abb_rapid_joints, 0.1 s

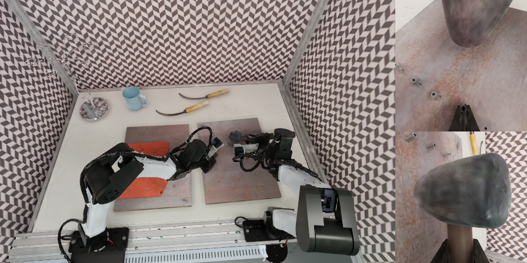R joints -8 71 22 15 -28 -94, 335 -269 108, 78 37 -50, 53 1 84, 25. L joints -56 120 62 23 0 4, 300 -130 38, 45 -67 -59, -85 -53 -4, 5. Camera -97 -43 847, 54 -2 -84, -5 -100 -1
T_ROB_R: MoveAbsJ [-7.8,71.2,22.3,15.5,-28.4,-94.5], vmax, fine, tool0;
T_ROB_R: g_MoveTo 24.5;
T_ROB_L: MoveAbsJ [-55.7,119.8,62.0,22.5,0.2,3.7], vmax, fine, tool0;
T_ROB_L: g_MoveTo 5.0;

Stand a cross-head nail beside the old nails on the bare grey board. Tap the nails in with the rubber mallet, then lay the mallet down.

T_ROB_R: g_MoveTo 0.0;
T_ROB_L: MoveAbsJ [-55.7,120.0,62.0,22.2,0.0,4.0], vmax, fine, tool0;
T_ROB_L: g_MoveTo 15.8;
